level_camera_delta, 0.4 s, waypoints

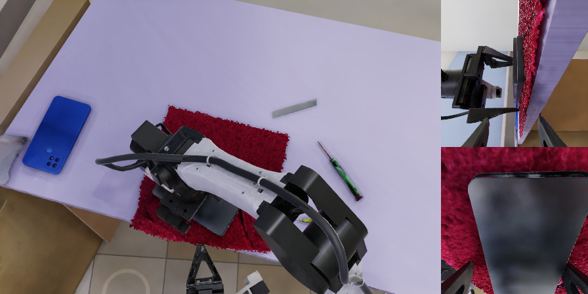R -49 929 246, 3 100 -3, 55 1 84, 92. L -34 932 149, -9 0 100, 0 100 0, 51. Camera 946, 0 93 36, 100 0 0

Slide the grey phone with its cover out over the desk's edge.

R494502488499501501499 L500500500500500500499
